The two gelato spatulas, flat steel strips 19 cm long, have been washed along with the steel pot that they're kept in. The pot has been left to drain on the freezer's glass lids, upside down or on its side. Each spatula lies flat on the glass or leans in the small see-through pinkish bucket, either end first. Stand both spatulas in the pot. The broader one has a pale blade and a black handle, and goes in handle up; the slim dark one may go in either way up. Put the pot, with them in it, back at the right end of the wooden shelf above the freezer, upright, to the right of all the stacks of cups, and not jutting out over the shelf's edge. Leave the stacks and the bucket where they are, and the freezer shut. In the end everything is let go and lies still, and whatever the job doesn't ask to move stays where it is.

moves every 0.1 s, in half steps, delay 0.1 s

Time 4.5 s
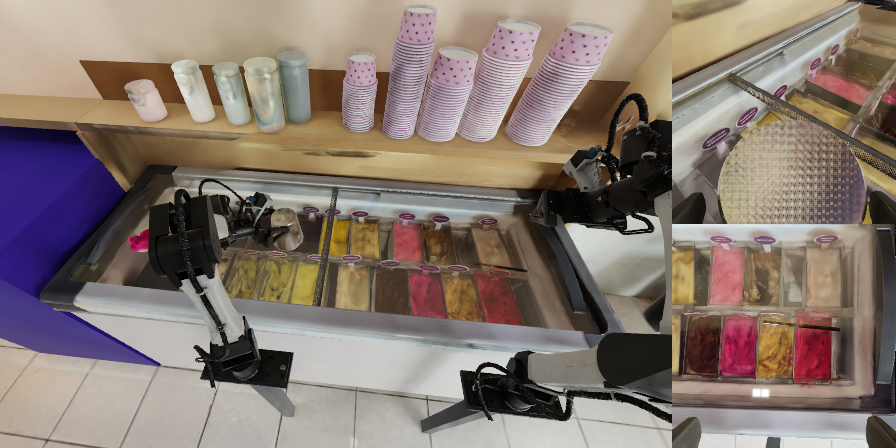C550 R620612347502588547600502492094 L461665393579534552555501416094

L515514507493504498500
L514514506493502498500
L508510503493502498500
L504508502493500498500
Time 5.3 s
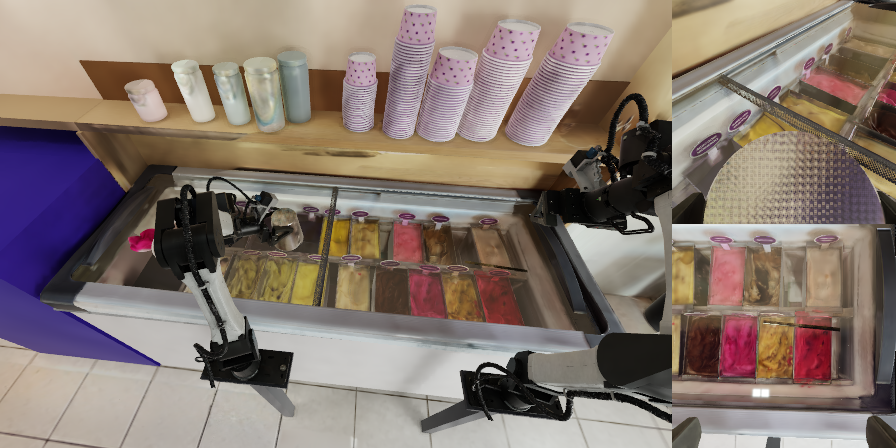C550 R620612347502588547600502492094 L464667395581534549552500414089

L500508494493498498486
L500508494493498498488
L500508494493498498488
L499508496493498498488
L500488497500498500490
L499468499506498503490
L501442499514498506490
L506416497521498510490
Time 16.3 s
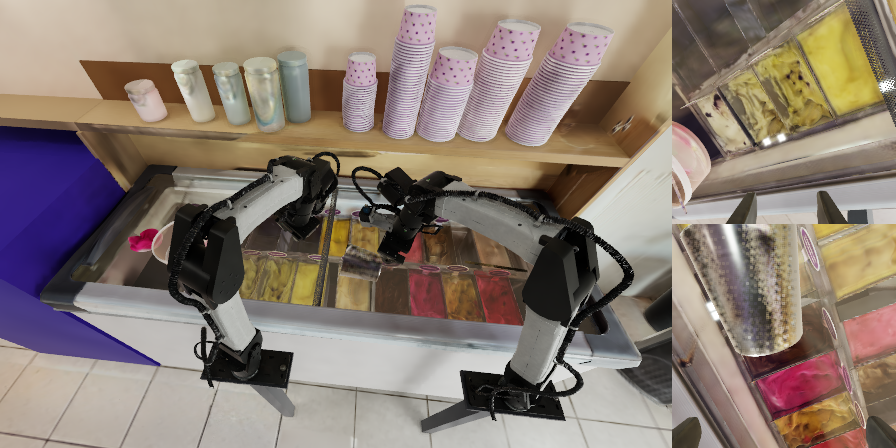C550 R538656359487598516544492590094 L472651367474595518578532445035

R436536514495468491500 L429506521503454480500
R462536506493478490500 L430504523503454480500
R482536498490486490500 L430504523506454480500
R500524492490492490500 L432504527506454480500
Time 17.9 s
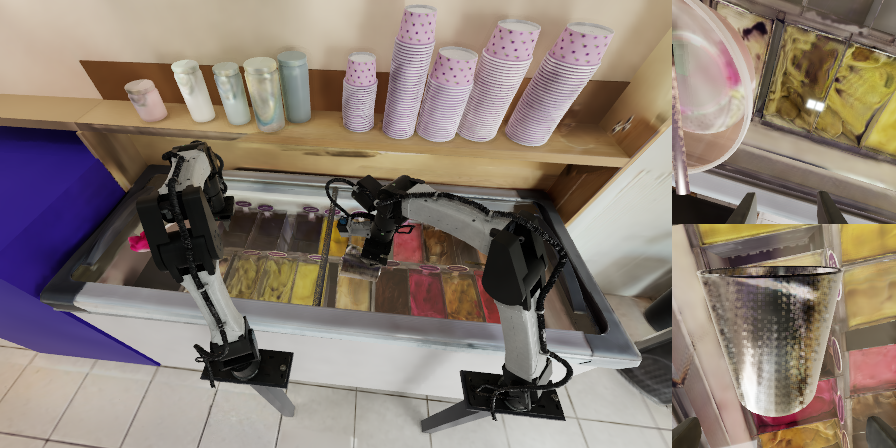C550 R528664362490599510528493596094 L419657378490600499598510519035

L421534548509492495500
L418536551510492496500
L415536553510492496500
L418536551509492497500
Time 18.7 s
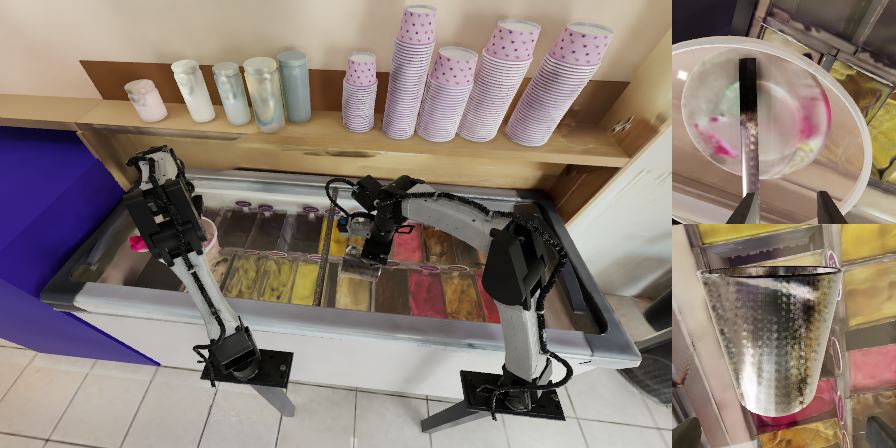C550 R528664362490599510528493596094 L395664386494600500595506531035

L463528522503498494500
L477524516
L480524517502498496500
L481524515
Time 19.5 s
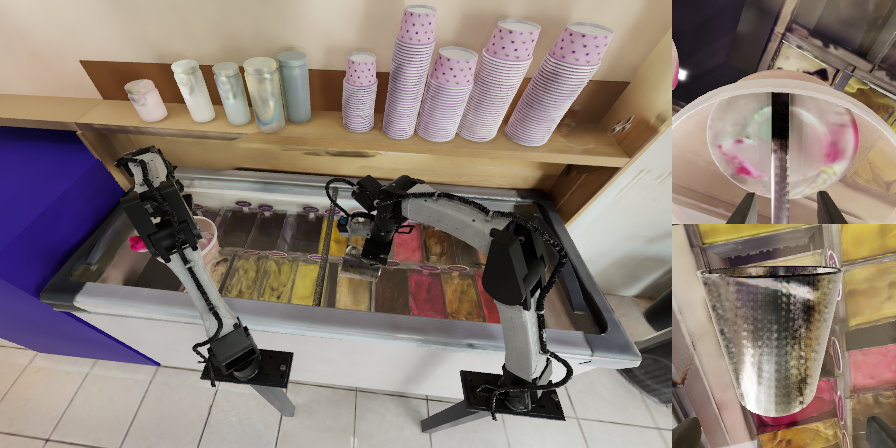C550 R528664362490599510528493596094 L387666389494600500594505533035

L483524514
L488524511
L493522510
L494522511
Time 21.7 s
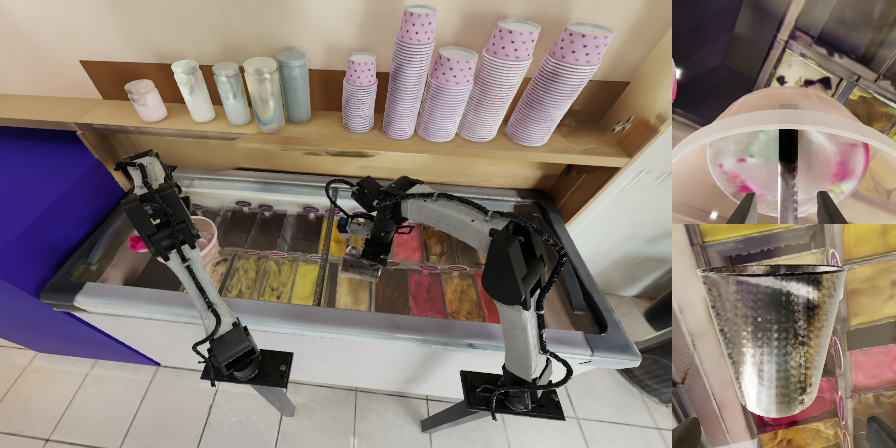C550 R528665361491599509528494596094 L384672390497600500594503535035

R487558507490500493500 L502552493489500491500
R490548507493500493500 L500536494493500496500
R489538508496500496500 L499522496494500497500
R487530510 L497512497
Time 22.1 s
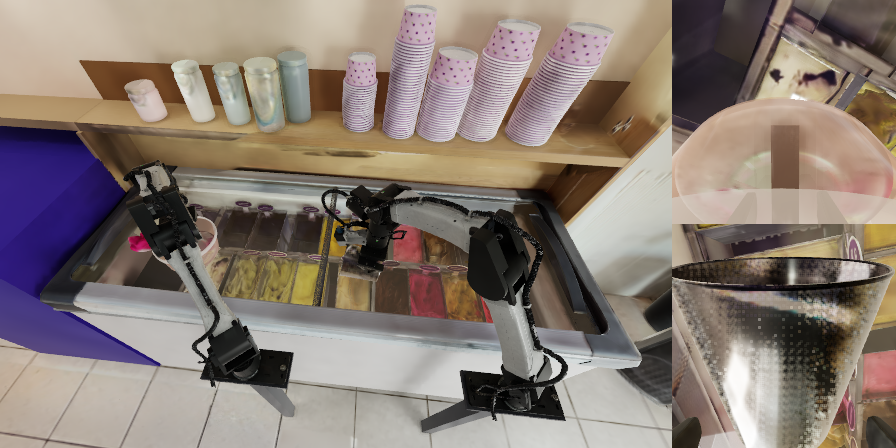C550 R528673361496600504527498596094 L385681390502600493594501535035

R487534510496500496500 L499518496
R487532510 L502518493494500497500
R487528510 L500512494
R490526507497500497500 L502510493
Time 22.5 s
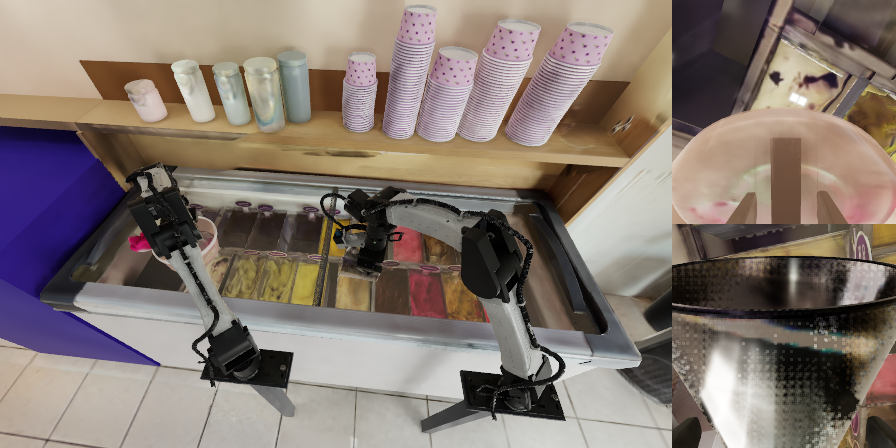C550 R528677361498600502527499596094 L384684390502600492594501535035

R489528505 L500504494
R489532505496500496500 L502502496
R489532505 L502502496
R489530508496500498500 L502502496
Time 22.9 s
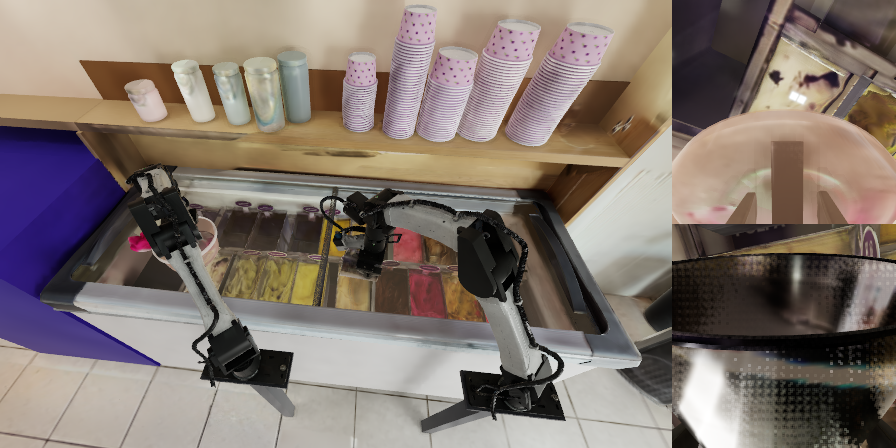C550 R528680361499600500527500596094 L384684390503600492594500535035

R490522507 L502502496
R489518508 L502502496
R490512510 L502502496
R490512510 L502502496
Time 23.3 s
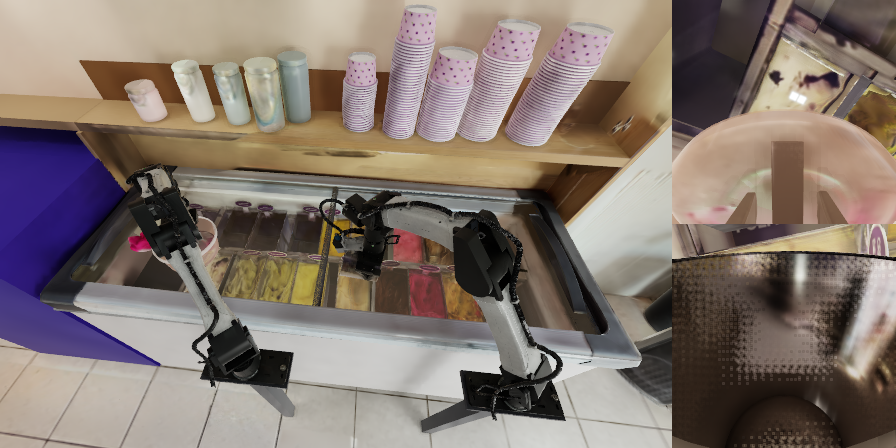C550 R528681361500600499527501596094 L384685390503600492594500535035

R491512508 L502502496
R491512508 L502502496
R494512506 L502500496
R494506503
R497502500
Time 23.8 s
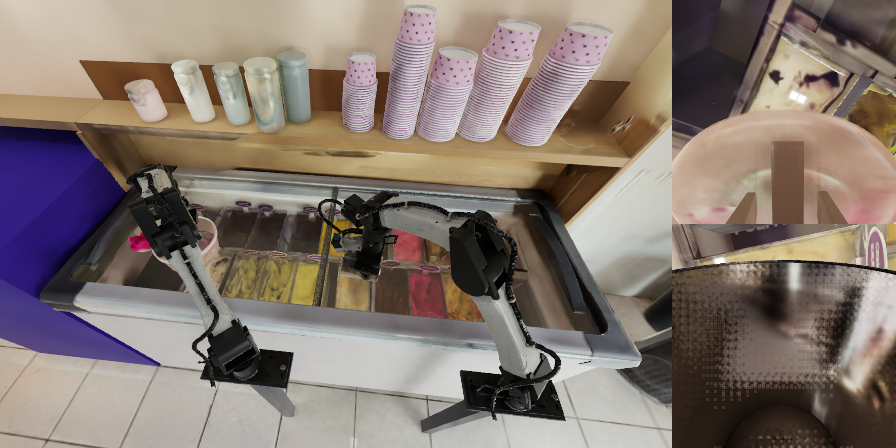C550 R527683362500600499527501596094 L384685390503600491594500535035

hold
hold
hold
R499500499500500500476 L500498497500500500465
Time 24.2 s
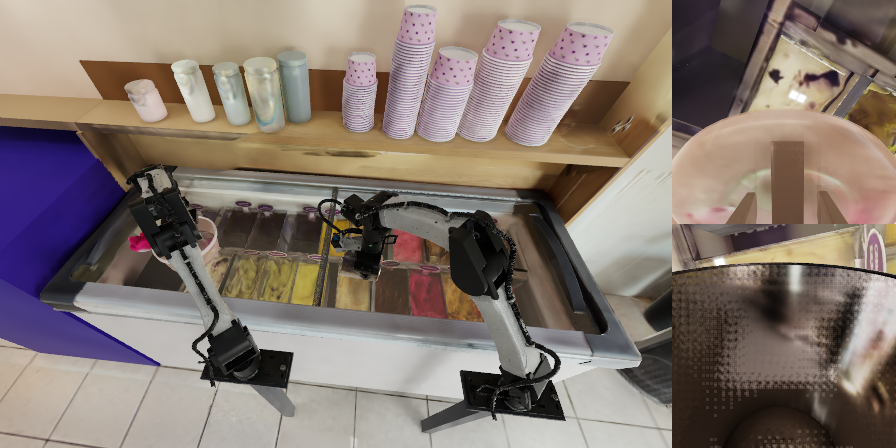C550 R527683362500600499527501596094 L384685390503600491594500535035

R499500499500500500476 L500498497500500500465
R500500500500500500483 L500498497500500500485
R500500500500500500483 L500498497500500500485
R500500500500500500483 L500498497500500500485
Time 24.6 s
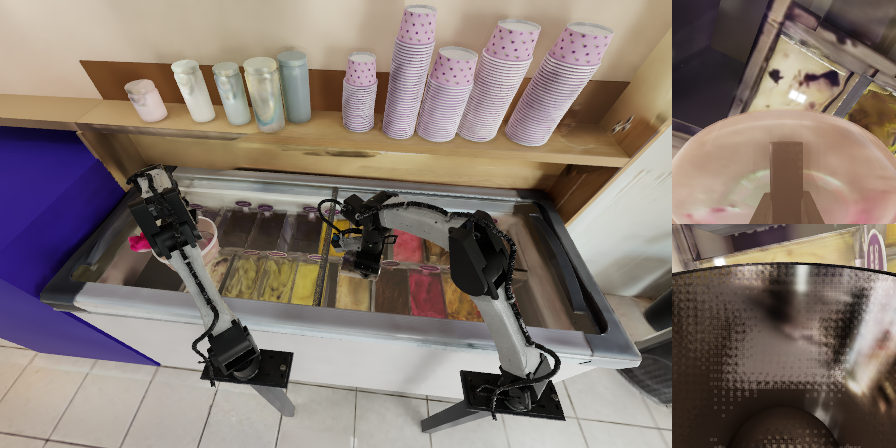C550 R526683362500600499527501596088 L384685390503600491594500535016

R500482497503500503490
R500462497507500504490
R500438497510500510490
R500414497514500514490
R500406500518498527490
R497404506520496541490
R493416510521494554490
R488428520520492561490
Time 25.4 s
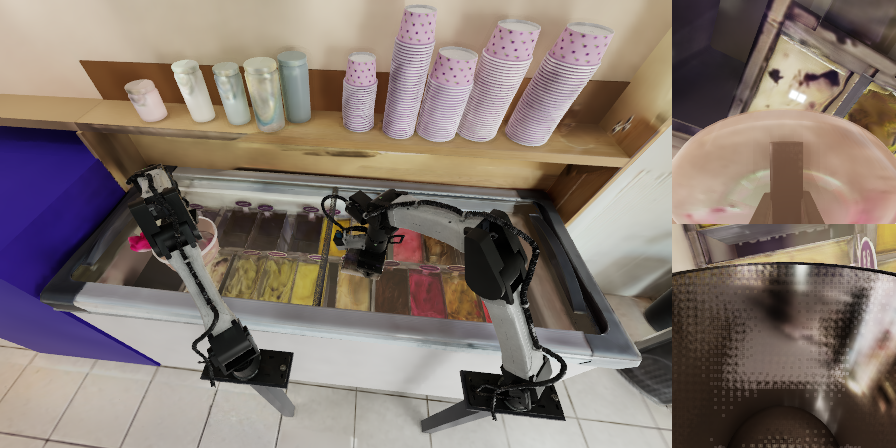C550 R527677360492600502526500597088 L384685389503600491594500535016

R485436528521492566490 L502488496
R478434532524490568490 L503476494501500501490
R473430529525488570490 L504450490507500504490
R467424529528486573490 L507426487510500507490
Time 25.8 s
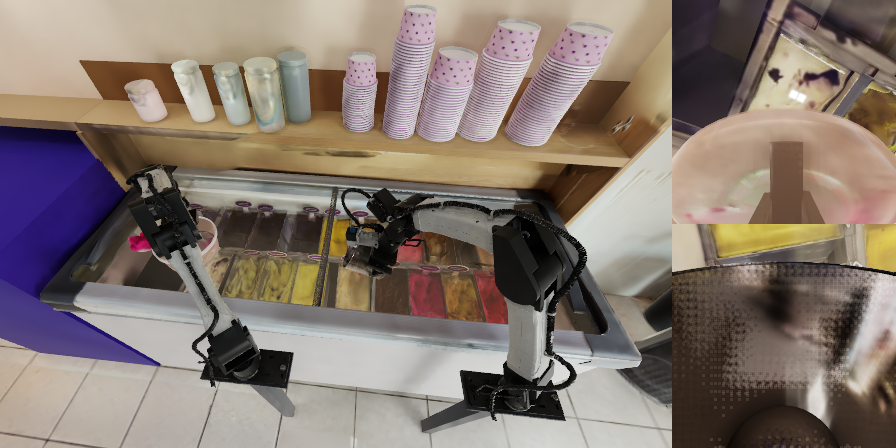C550 R530676360471595504526503597088 L385685389504599490594500535016

R467422532530486574490 L504400490515500510490
R468420530531486576490 L497380500522498515490
R468420530531486576490 L500374500525498518490
R468416530532484577490 L506378494524498516490
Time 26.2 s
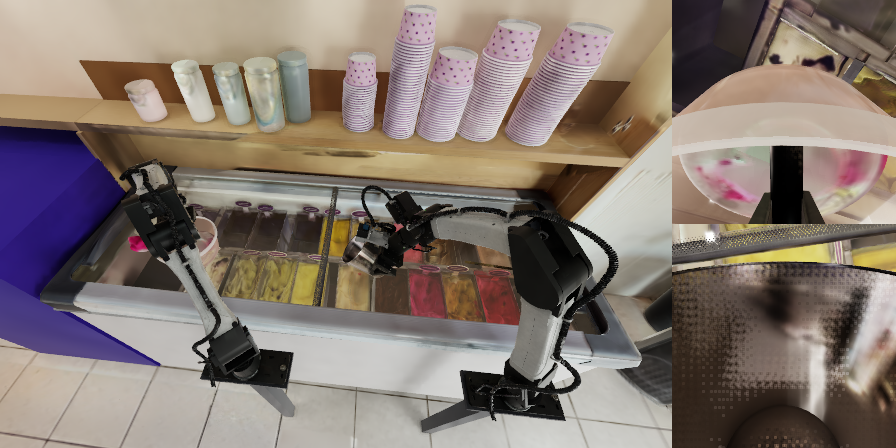C550 R530675362447585507524506597088 L386675386501600494594501535016

R468414530535484577490 L527400496525496515490
R470412529537484579490 L544420502529494513490
R471408528537484579490 L562436510532492513490
R473406526537484579490 L570440530539490515490
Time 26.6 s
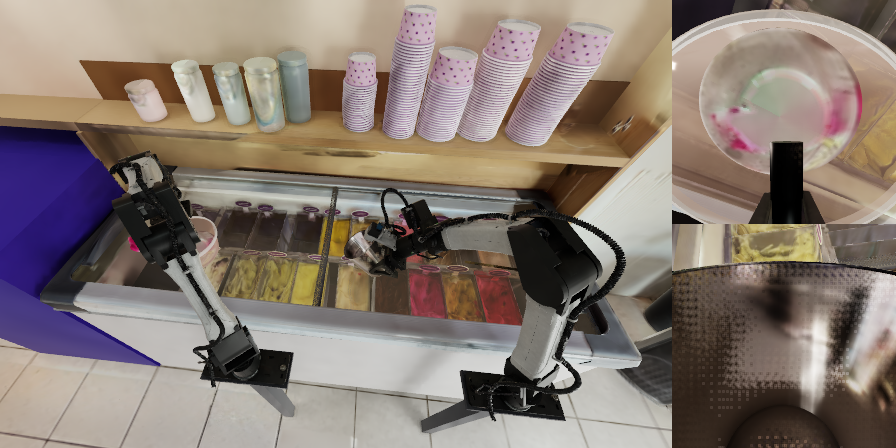C550 R529676364427567510520507598088 L391665380498600499593503536016

R475414526535484577490 L575440544545490515490
R481428521534484576490 L575438547548488515490
R488460520530484571490 L573438547549486514490
R494478520530484569490 L573438547549486514490
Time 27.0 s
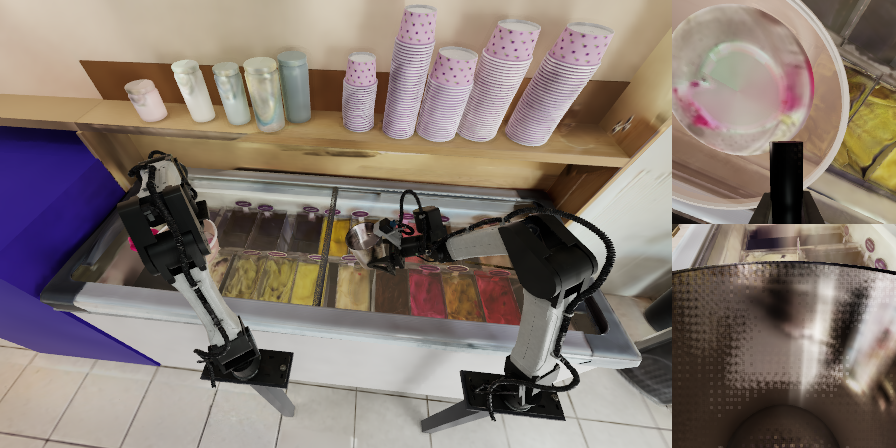C550 R527673367410542514517505598088 L405661378493599509592503538016

R498486521528484561490 L573438547551484512490
R501486518530486554490 L571438545551484512490
R501478510527486540490 L570436544551482512490
R500480508522490526490 L568434542549482514490
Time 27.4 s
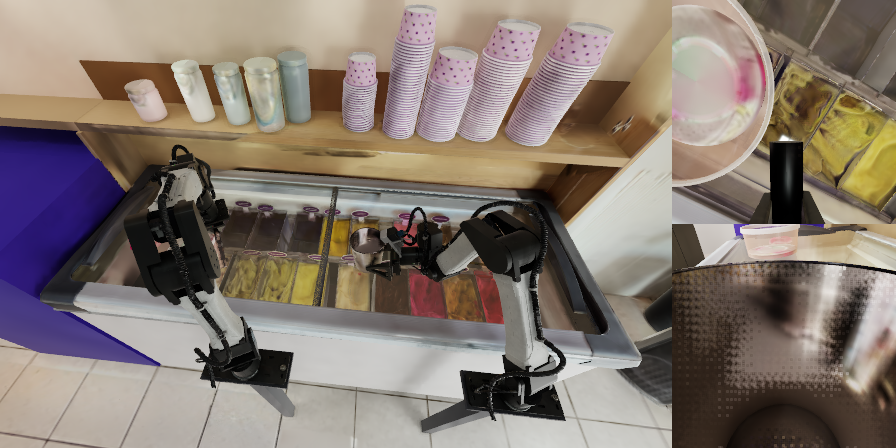C550 R527682370403519512513507599088 L419657378490597522591500541016

R500486506514494514490 L567432544549482514490
R503496506508496509490 L566432542549480514490
R504500504506498506490 L566432540551480512490
R506506503 L566432537551478512490
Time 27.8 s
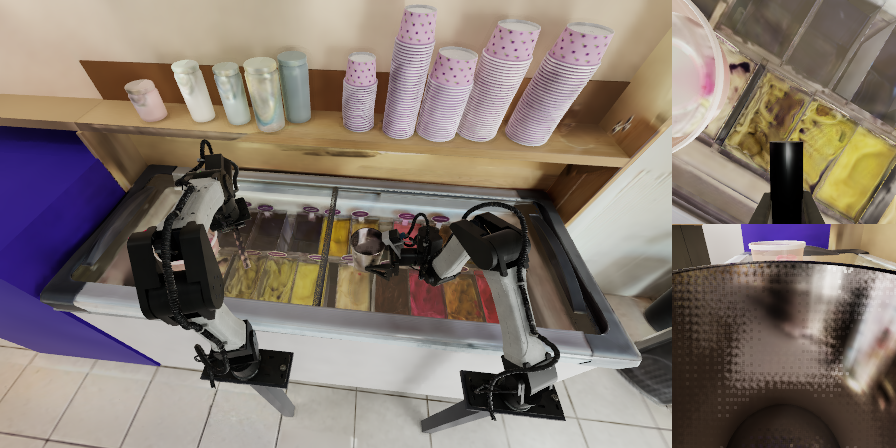C550 R526683371401512510510502599088 L433654379485593534590499543016

R507506502 L566428537552478511490
R508504500 L567426538554478510490
R508504500 L567426538555476508490
R508504500 L567424535555476508490
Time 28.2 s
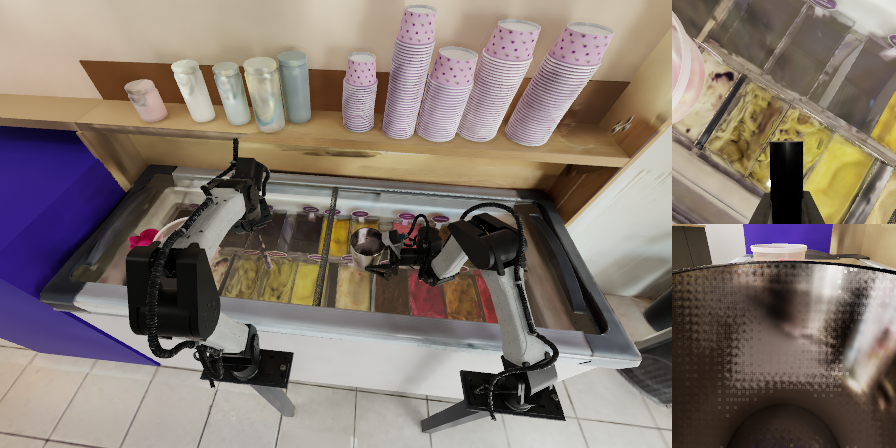C550 R526683371401510509509500600088 L446651378479587545589499545016

R508504500496502501514 L569424534555476505490
R508504500496502501507 L567422533556474504490
R508504500496500501506 L569420531557474501490
R507498502 L569420528557474501490
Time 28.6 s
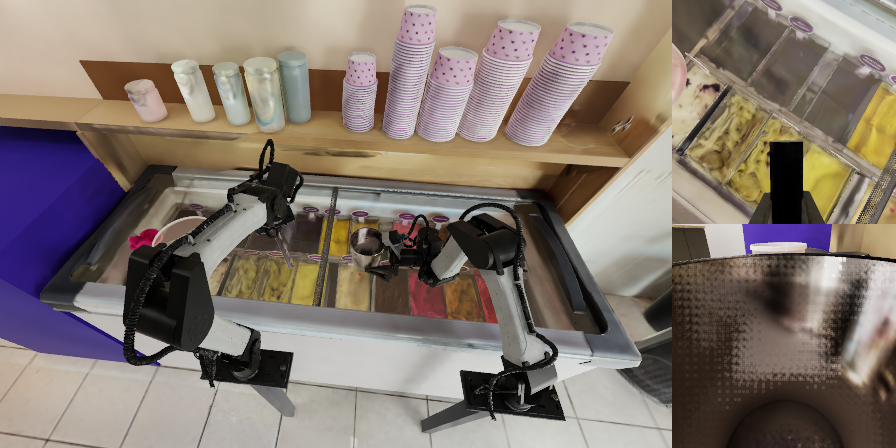C550 R526684371401511509510503599093 L459647379473579555588498547016

R521484499501504501500 L572420528557474501490
R535474497503506500500 L574422531555476500490
R555462491501512501500 L579422533557476498490
R568450490500516500500 L580418531555476497490
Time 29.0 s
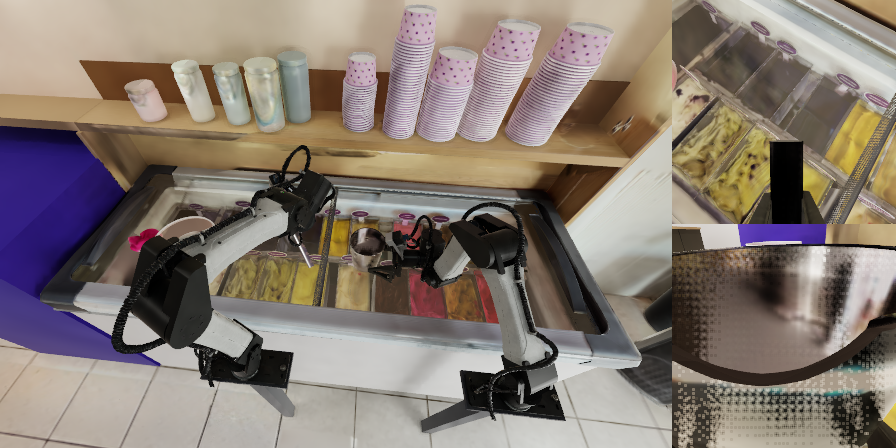C550 R529685371401511512512504599093 L471644378467569565587496550016

R574442493502520496500 L581416530555476497490
R574438499506520492500 L580416526555476497490
R571446502510524482460 L576422516551478498490
R572466503511528471460 L575426509548478501490
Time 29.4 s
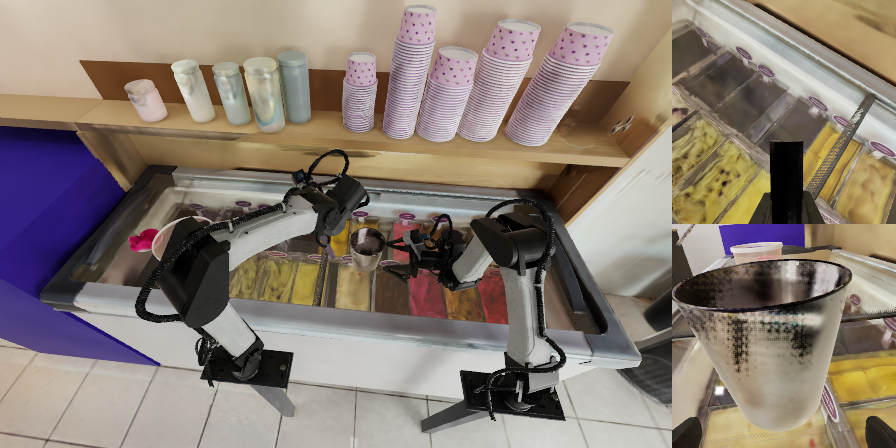C550 R542679370403513522523507597085 L486638381463556574585488552016

R576486502506532461460 L573426507548478501490
R579500502504534455480 L575428506547480502490
R583508500501534452489 L574430502547482502490
R585516496498532449500 L574432499547482505490
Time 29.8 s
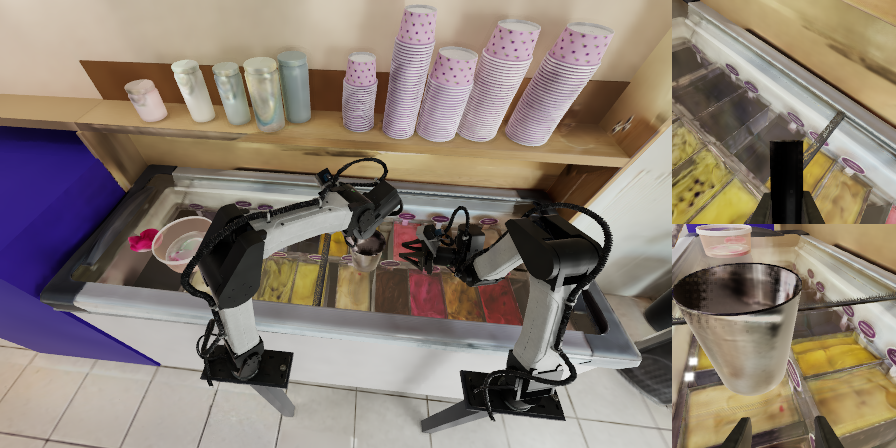C550 R553674371411526537538498593036 L499633382458544579582481554016

R585518493495528446500 L564436497544484505490
R584518489494524445500 L554440495539486506490
R585518485491518442500 L527448494531490506490
R585516485489514442500 L509450495525494506490
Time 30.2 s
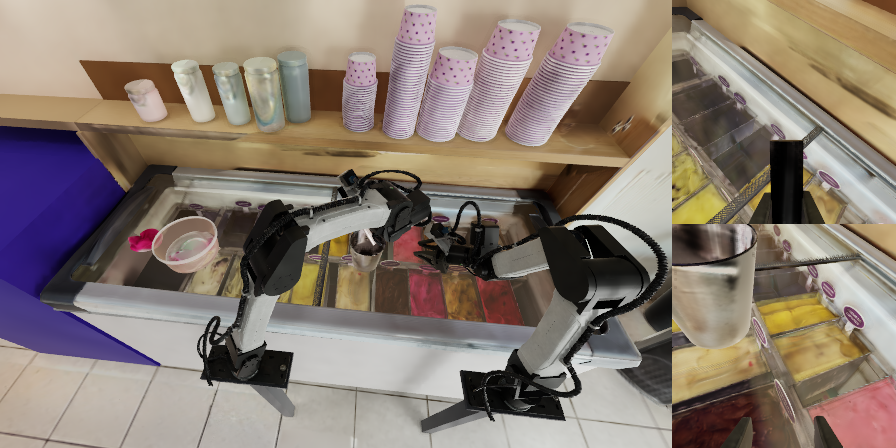C550 R565675372425544549549489586035 L511630382452533581578475557016

R585508488487510440500 L497456494520498506490
R585498490490508440500 L500460497518500505490
R584494489489502439500 L506462500518500502490
R585496485484500440500 L508462500518502502490
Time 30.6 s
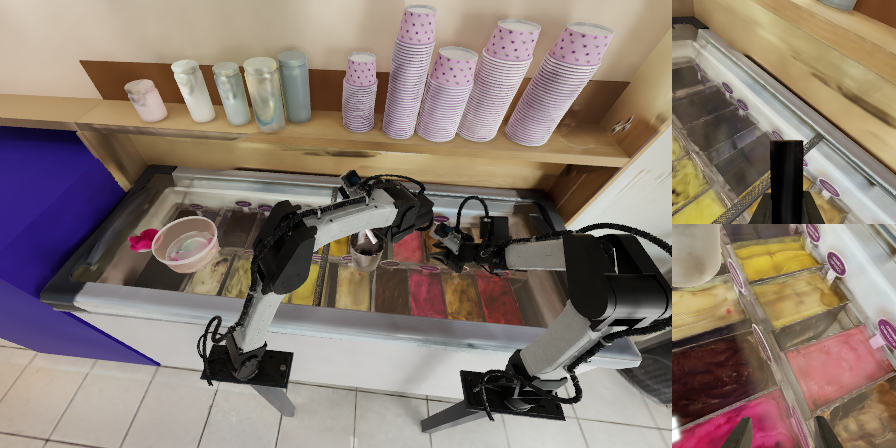C550 R577677372442564550551481584035 L510628382449530581577474558016

R585494485481496440500 L508468500516502502490
R585492479480494442500 L508480500511502503490
R583492476476488443500 L504488502506500503490
R581494472473486446500 L501496501
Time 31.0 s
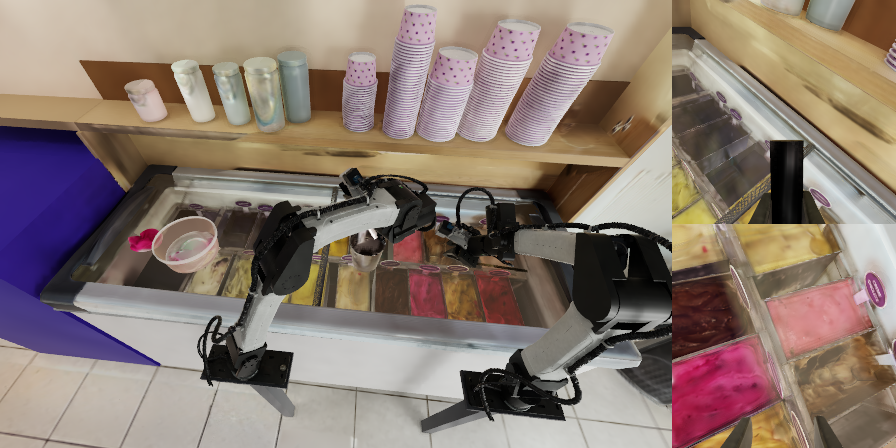C550 R589677374461580545545475585035 L511624382450524583578470556016

R581498472469482447500
R577508465463482450500 L500506500
R557512462468484461500 L500506500
R552508459470484465500 L500506500
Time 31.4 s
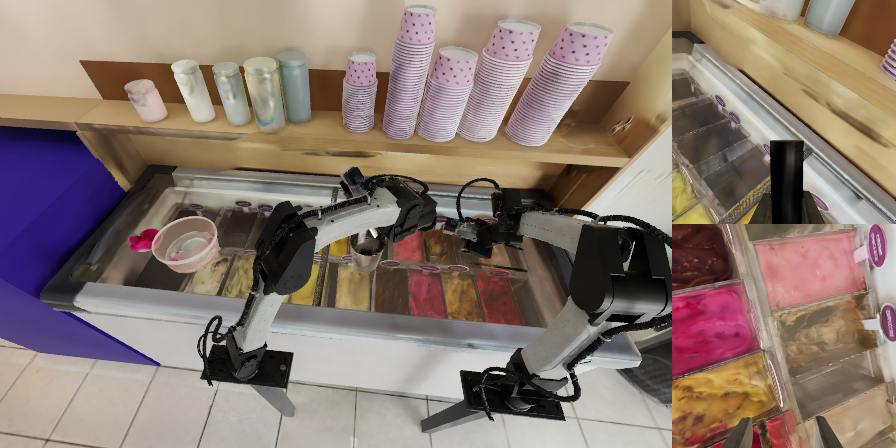C550 R599676375478591536535473590035 L511623382449523583578470556016

R546504461472486468500
R546498470474486470500
R542496474477488473500
R529496472481490480500
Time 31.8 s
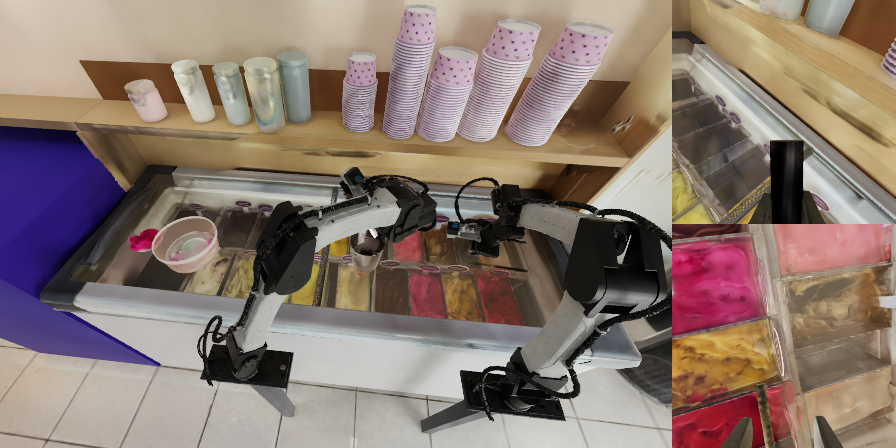C550 R605677374488596526527478594035 L512623382449523583578471556016

R526496472482492481500
R526496472483492483500
R527494477482492481500
R529492478482492481500
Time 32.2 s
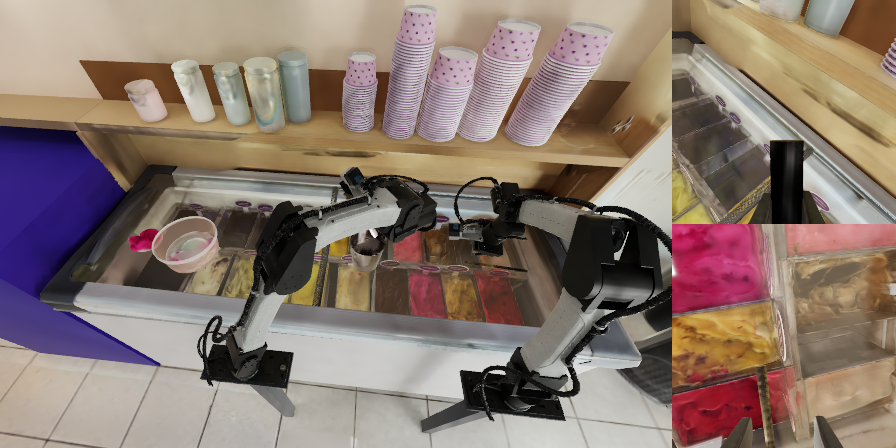C550 R608678373493597522524480595035 L512623382449523583578471556016

R527492477482492481500
R523494475485492487500
R518494475486494488500
R513494476487494493500
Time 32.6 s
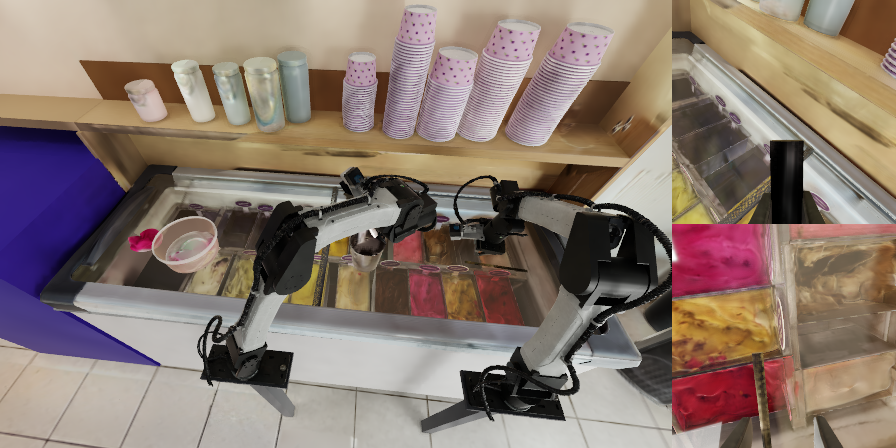C550 R611678373498598518521482596035 L512623382449523583578471556016

R509492478490494493500
R508492479490494493500
R508492479490496493500
R506492480492496494500
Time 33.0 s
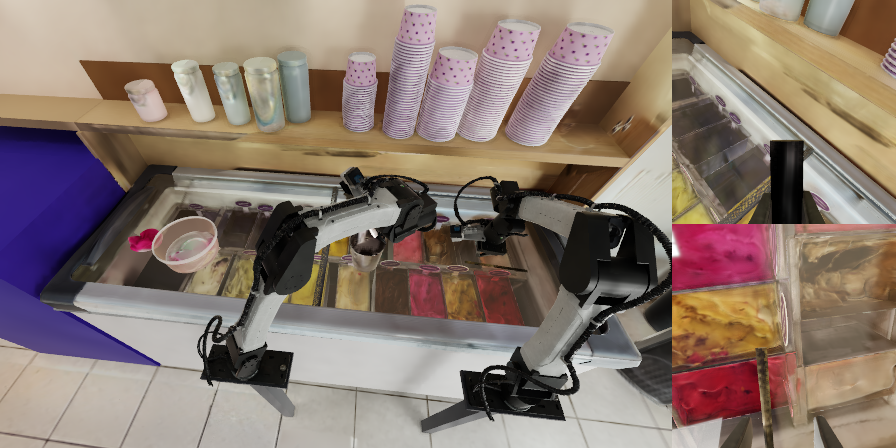C550 R611678372500599517520484597035 L512623382449523583578471556016

R503492486494498497500
R502494490
R500494497
R499494501
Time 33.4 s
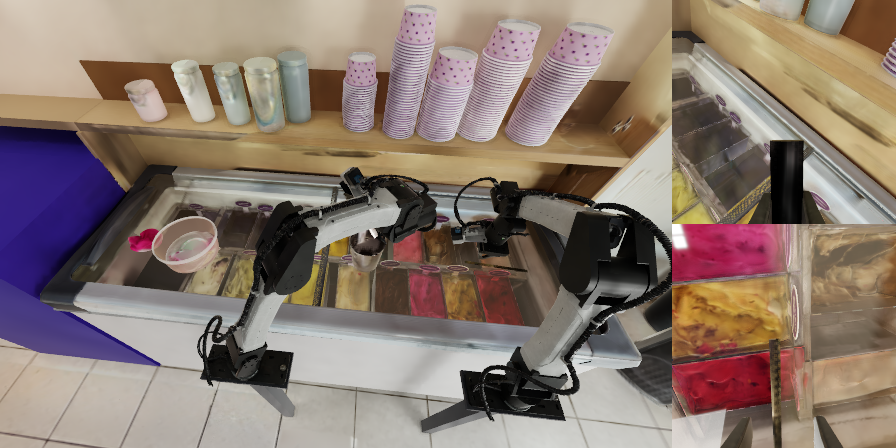C550 R612678370501599513518487597035 L512624382449523583578471556016

R500494503
R500494503
R500494503
R500496503
R500496503
R500496503
R500496503
R500496503
R500496503
R503516506497500500500 L503518503498502504490
R507536507493500501500 L506538506496502510490
R507560507487500501500 L515558510491502514490
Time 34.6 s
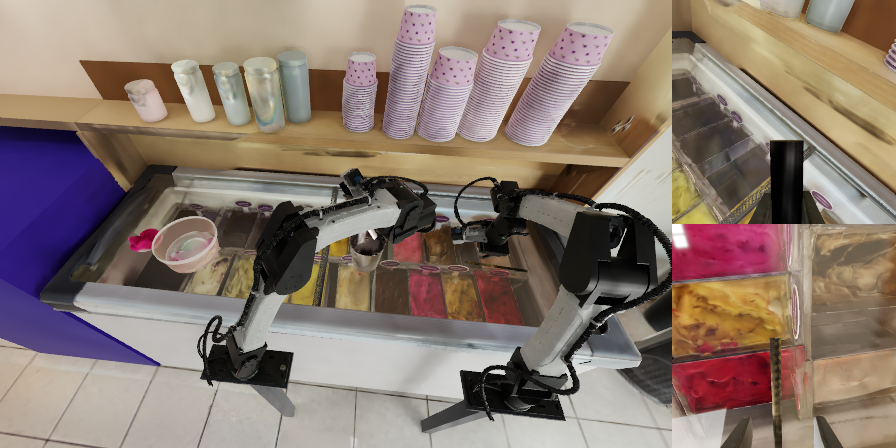C550 R612677370501599513518487597035 L511626381449524583578473556016

R506588503477500502500 L525568515493502515490
R503594497477500502500 L528576515491502517490
R500582497480498502500 L528578515491502517490
R500558500487498501500 L528574512493502515490
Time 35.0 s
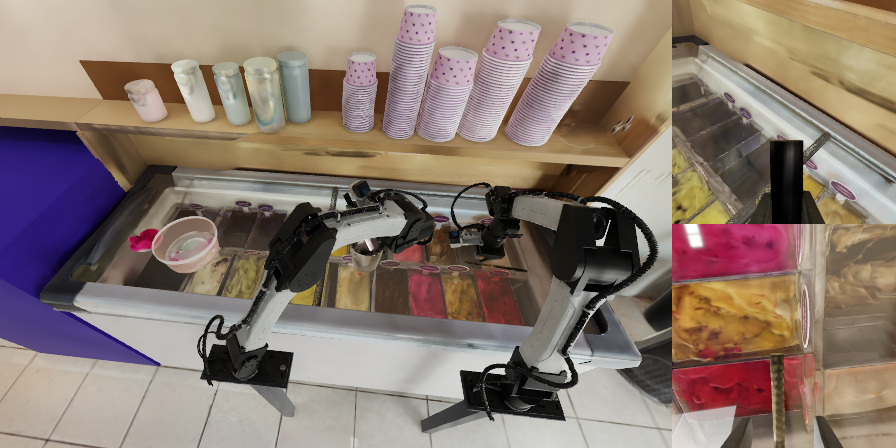C550 R613686370500600504519496598035 L514638383447523581581486557016

R501548504490498501500 L529572511494502514490
R501546501492498500500 L529564511494502511490
R501546499490500501500 L532552511496502507490
R500542497493500501500 L528532509500502503490
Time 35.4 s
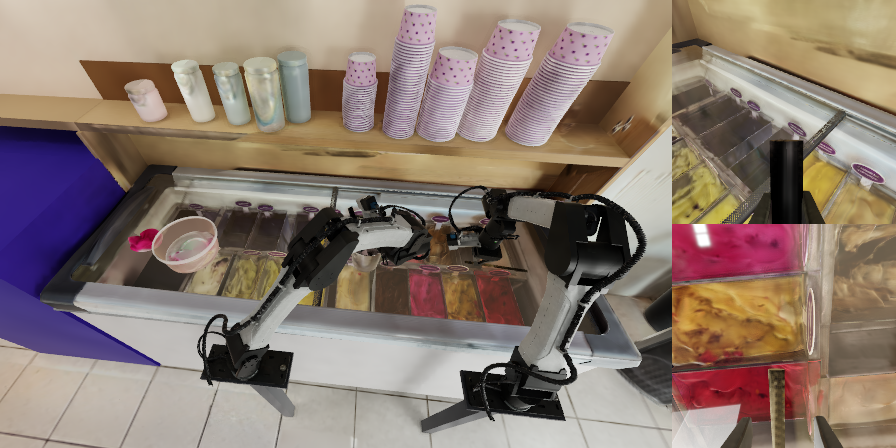C550 R613689371500600501519499598035 L516653384444522580582500557016

R500536497493500501500 L523518506
R500532497 L517504503
R500532497 L514494503504502496490
R500532497494500500465 L514488503504502493519
